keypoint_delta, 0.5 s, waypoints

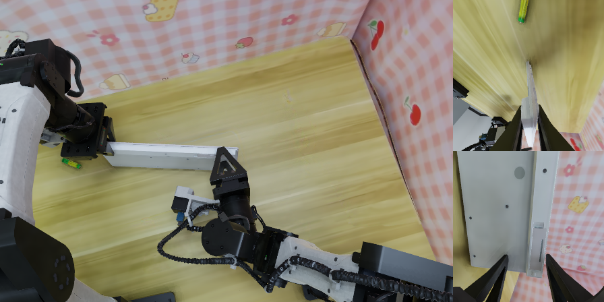R -6 657 129, -22 26 94, -6 -97 25, 58. L -233 647 154, 21 97 -14, 5 13 99, 21. Camera 758, 0 98 22, 100 0 0

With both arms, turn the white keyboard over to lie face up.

R504469510507567439500582492 L499501500500497485502503526
